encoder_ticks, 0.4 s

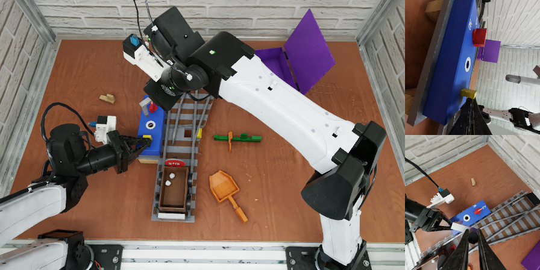R joints 49 119 124 -56 -6 -8, 345 114 229, 32 54 -78, 85 -53 -1, 15. L joints -4 73 15 30 50 -69, 272 153 104, 50 -81 -30, 19 -24 95, 0. Camera -6 6 716, 44 0 -90, 1 -100 0
2608,3404,3460,1411,1982,1962,15,1999,2874,2220,2384,2618,1268,0

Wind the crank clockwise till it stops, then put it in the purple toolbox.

2606,3406,3459,1407,1991,1968,0,1999,2874,2220,2384,2618,1268,0
